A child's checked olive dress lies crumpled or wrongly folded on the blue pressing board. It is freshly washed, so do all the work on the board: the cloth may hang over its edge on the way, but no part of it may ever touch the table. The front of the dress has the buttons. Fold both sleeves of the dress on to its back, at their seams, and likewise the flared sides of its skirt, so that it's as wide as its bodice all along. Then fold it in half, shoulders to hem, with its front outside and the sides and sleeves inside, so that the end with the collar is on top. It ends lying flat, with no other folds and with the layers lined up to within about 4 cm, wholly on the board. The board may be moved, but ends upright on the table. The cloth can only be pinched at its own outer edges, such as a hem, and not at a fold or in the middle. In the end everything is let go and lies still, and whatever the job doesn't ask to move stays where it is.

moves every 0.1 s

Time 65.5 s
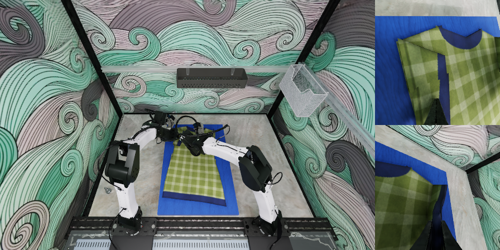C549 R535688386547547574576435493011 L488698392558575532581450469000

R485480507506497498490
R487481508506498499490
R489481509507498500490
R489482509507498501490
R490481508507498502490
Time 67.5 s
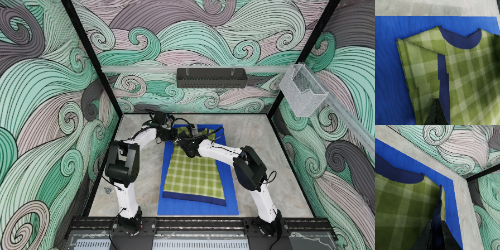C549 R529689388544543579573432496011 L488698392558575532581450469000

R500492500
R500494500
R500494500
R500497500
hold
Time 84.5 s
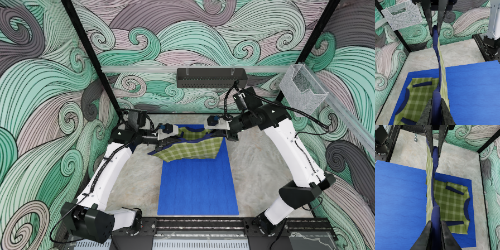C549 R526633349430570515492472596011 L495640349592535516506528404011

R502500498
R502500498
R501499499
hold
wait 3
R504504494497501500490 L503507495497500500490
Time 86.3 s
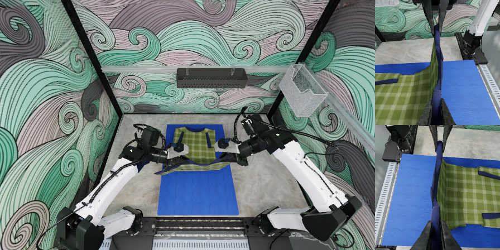C549 R537654330429570500496495600011 L504658332591542501498506400011

R506526484497503507490 L511530483496498504490
R505527484499502508490 L510530484498498505490
R505527485499502507490 L509529485499498505490
R504527485500502507490 L508531485499497506490
R503528486500502508490 L508532485499497506490
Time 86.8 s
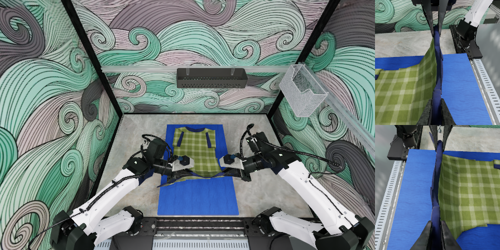C549 R540666321424565500497497600011 L507668322588547499496504400011

R502526488499502507490 L507529487499497505490
R501526488499502507490 L506530487499496505490
R500527487499502507490 L506531487499496505490
R500523490498502505490 L504526489499497504490
R500523489497502505490 L504527490498496504490
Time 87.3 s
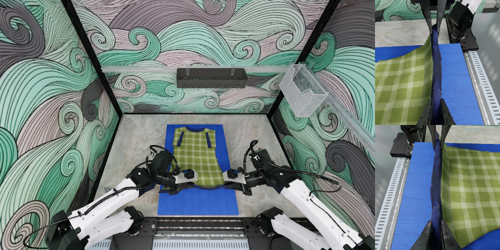C549 R542678313420560500498498600011 L508678314585553497496502400011

R498524488497502506490 L504529488498496503490
R499531483495501505490 L503533484497497503490
R498528483495501504490 L502533485496497502490
R496516491497501503490 L503522493498496501490
R496513492497501502490 L503519494498496500490
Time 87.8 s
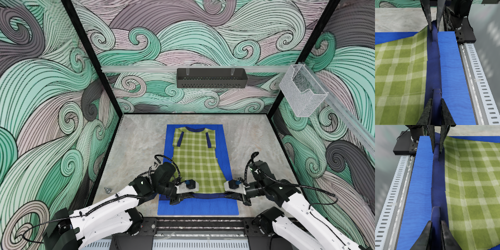C549 R543688306417556499499500600011 L509689307582557495496498400011

R497513493496501502490 L503516494498496499490
R498516492495501501490 L502518493497497499490
R498512495496501500490 L502515496498497499490
R497509496496501500490 L502512498498498499490
R498508497497501500490 L502511498
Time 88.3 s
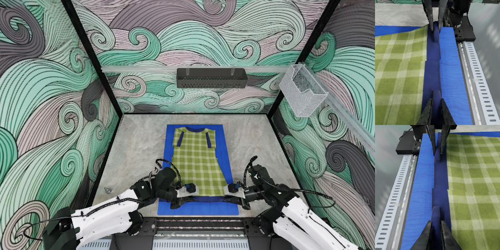C549 R542693303417555497499503600011 L509693305582557495497496400011

R499511497497502500490 L502511496
R499511496497502499490 L501513495498499500490
R499511496497501499490 L501512495
R499510498497502499490 L501512496
R500510500498502499490 L501511496
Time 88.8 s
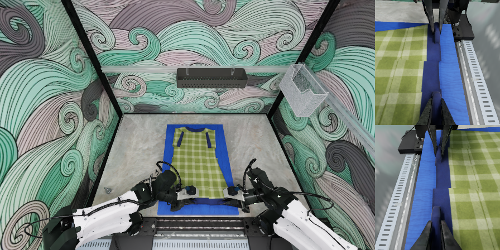C549 R542696301416554496498505600011 L509696303582557494497494400011

R500507501 L501509498
R500505502 L501506500
R500504502 L501506500
R500504502 L500506500
R500504502 L500506500
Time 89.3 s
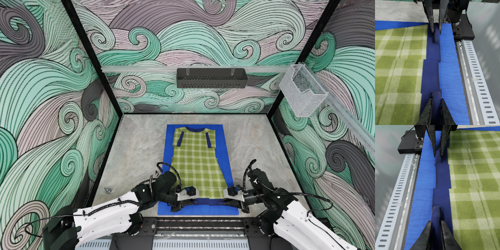C549 R542696301416554496499505600011 L509697302582556495498494400011

R500504501 L500505500
R500504501 L501503500
R500503501
R501502501
hold
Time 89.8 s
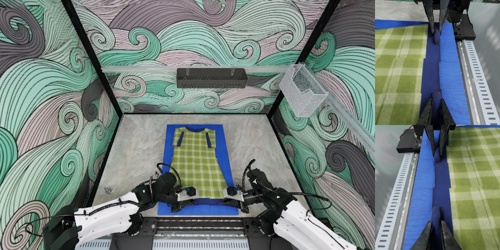C549 R542697301416555496500506600011 L509697303583556496498494400011

hold
hold
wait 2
R500500500500500500522 L499501500499500500522
R500500500500500500523 L499500500499500500522
R500500500500500500518 L499500500499500500518
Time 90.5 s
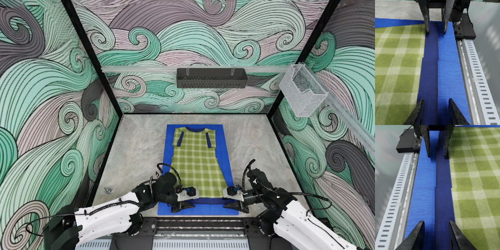C549 R542697301416555496500506600032 L509698302583556495498494400032

hold
hold
hold
hold
R500490500 L500489499
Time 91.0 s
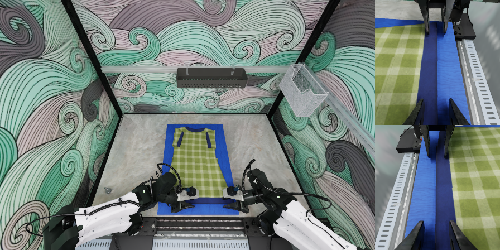C549 R542697301417555496500507600033 L509698302583556495498494400032

R500481500 L500478499
R500463500500501500500 L500462499500499500500
R499448502 L500448500
R500452502501509500508 L495454501500491501508
R503465501499517498508 L490469501499483503508
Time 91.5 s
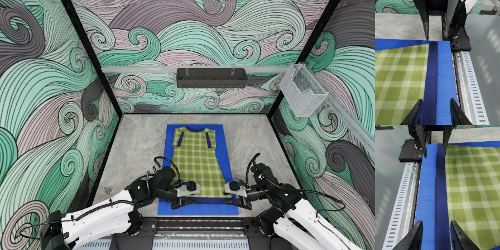C549 R542684302416555500503504600038 L510682302585553498501495400038

R505483500497523497511 L484488502498476506511
R506488506497528498507 L482496508498472506507
R507490513498531498507 L479497516499468505507
R507492519498534499500 L476496520499467504500
R509491523500535500500 L471496522500466503500
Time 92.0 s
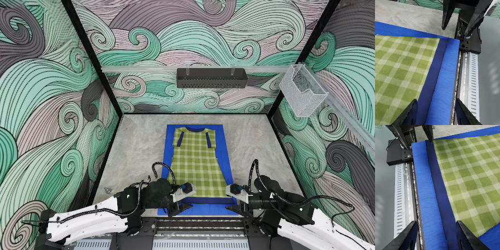C549 R543683299422560517526506596050 L504681301580558518527493404049

R510490527501536502500 L467497523501466503500
R511489529502537503500 L463497524501466503500
R512487529503537503500 L461498525502466504500
R513486528503537503500 L459497526502466503500
R514486528503537503500 L458495525503466502500
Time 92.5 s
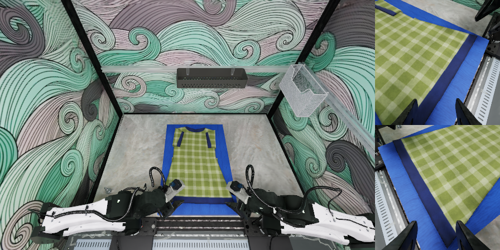C549 R546684303435563541556503583050 L492682305567561542557494418049

R514485528503537504500 L457495524503466502500
R514484526504536505500 L458494523503467502500
R511484521504528505500 L467493520504474501500
R510485518504527506500 L469495520505473502500
R509487516504526506500 L472497517505474502500
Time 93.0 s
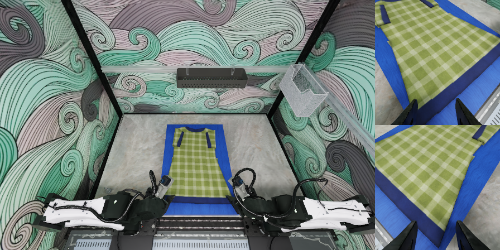C549 R549684308451564559577500563050 L482682309552563558577495436049

R506487513504522505500 L477496515505478502500
R506490512504522505500 L478495515505477501500
R505490511504521506500 L480495514505478500500
R504491510504521506500 L483495512506479501500
R503489508504516506500 L486494511506484500500
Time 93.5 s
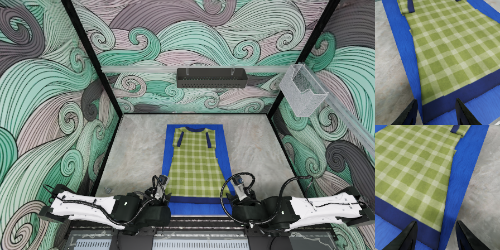C549 R551686310469565569590498543050 L477686310533566568590499457049

R503489508505515506500 L486492511507484500500
R502489507505515505500 L487492511507484499500
R502491507505517504500 L487494510507483501500
R501491507505515504500 L489493509507486501500
R501490506505510505500 L490490509507490500500
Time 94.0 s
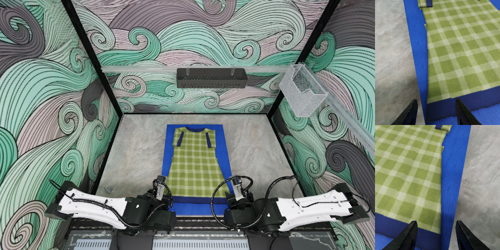C549 R551689311482565574596496527050 L474688311520566572596500473049

R501487506505506505500 L492487508507494499500
R500485505505504505500 L494486508507497499500
R500485505505502504500 L495486507507498500500
R500485505505502504500 L495486507507499501500
R499488504505501503500 L496488506507500501500
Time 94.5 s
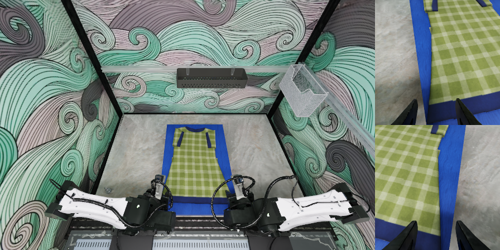C549 R552686312482563576597500523050 L473686312519564574597498477049

R500492502503501501500 L496493505505500502500
R500497501 L497497503503500502500
L499498502
hold
hold
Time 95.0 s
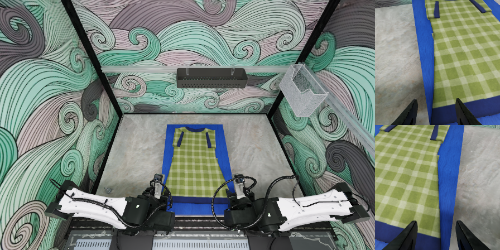C549 R552685313482561577597500523050 L473685313518561577597500477049

hold
hold
hold
hold
hold
hold
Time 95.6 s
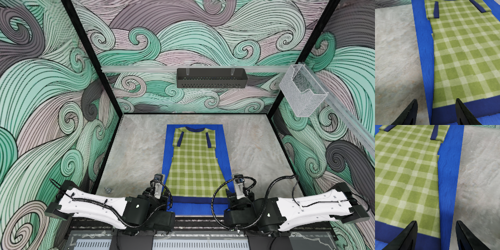C549 R552685313482561577597499523050 L473685313518561577597501476049

hold
R500509501500499500500 L500510505500501499500
R500518502500498500500 L500518510499502499500
R500518502 L499519509
R500520501 L502521504499504500500
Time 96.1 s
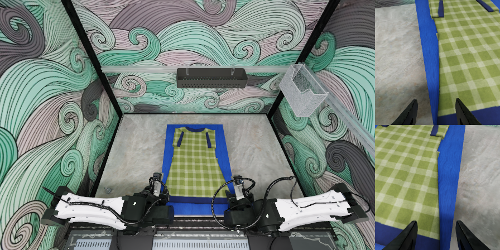C549 R552688313482561577597499524050 L471688316517560578597501478049

R498519500 L507521499499505500500
R499521500 L505525499498504501500
R500520500 L503523499498502499500
R499516500 L503518499498502498500
R499514500 L503516498498501498500
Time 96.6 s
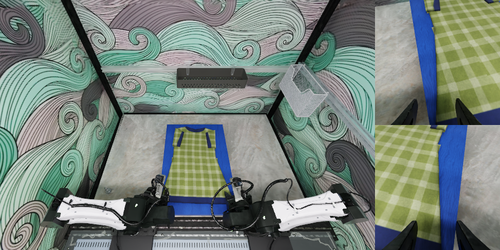C549 R552694313481560577597500524050 L472694317519560578597502474049

R500514500 L503515498498501498500
R501515500 L502515498
R501515500 L501516498
R501514500 L501515498
R501510500499499499460 L501512498497500499460
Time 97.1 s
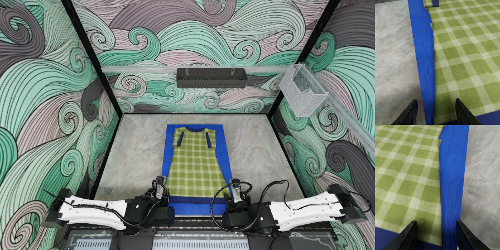C549 R551697313481560577597500524041 L472697317520560578597501474040

R501508500499499499460 L501510498497500500460
R502506500500499499469 L500509498498501500470
R503507500499499498489 L500509498498501500488
R503507500499499498490 L499508498498501500490
R503507500499499498490 L499508498498500500490
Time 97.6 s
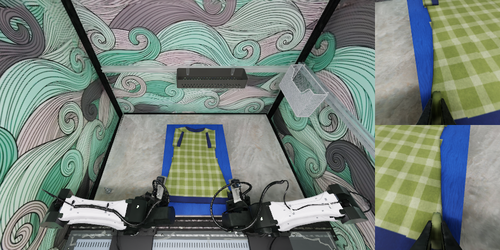C549 R551698313480560577597501524011 L473698317520560577597501474011

R503506500499499498490 L499506498498500500490
R503506500 L500504498
R503506500 L500504499
R503505500 L499503499
R503505499 L499503499
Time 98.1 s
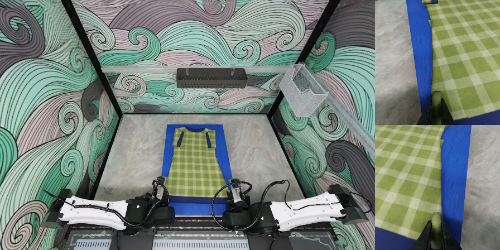C549 R551698313479560577597502525011 L473698317521561577596500474011

R503505499 L498503499
R503505499 L498503499
R503504499 L498503499
R503504499 L498503499
R503504498 L499503499
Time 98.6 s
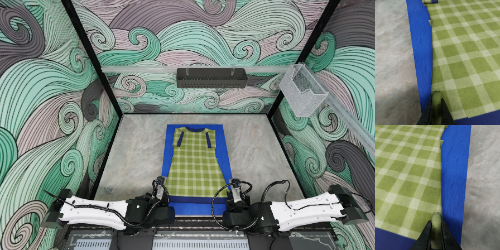C549 R551698313479559578597502525011 L473698317521561577597500474011

R503504498 L499502499
R503504498 L499502499
R503503498 L499502499
R503503499
R503503499
R503503499
R502502499
R502503499
R502502499
R502502499
R502502499
R502502499
R502502499
R502502499499500500490 L500498500500500508490
R502502499499500501490 L500495500500500516490
R502502499499500503490 L500492500500500523490
R502502499499500504490 L500489500500501525490
